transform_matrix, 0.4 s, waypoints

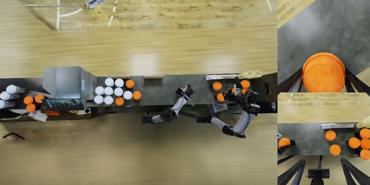R 270 -354 328, 48 0 -88, 1 -100 1, 92. L 303 -21 83, 31 -21 -93, -56 -83 0, 87. Camera 197 450 1398, 8 0 -100, 0 -100 0
right matrix: 0.876 0.012 0.482 0.270 0.015 -1.000 -0.002 -0.354 0.482 0.009 -0.876 0.328; gripper: 0.092
left matrix: 0.769 -0.558 0.312 0.303 -0.515 -0.830 -0.213 -0.021 0.378 0.003 -0.926 0.083; gripper: 0.087

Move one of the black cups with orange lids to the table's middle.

right matrix: 0.876 0.012 0.483 0.270 0.015 -1.000 -0.002 -0.354 0.482 0.009 -0.876 0.328
left matrix: 0.765 -0.557 0.322 0.305 -0.515 -0.831 -0.213 -0.021 0.386 -0.003 -0.922 0.082; gripper: 0.085
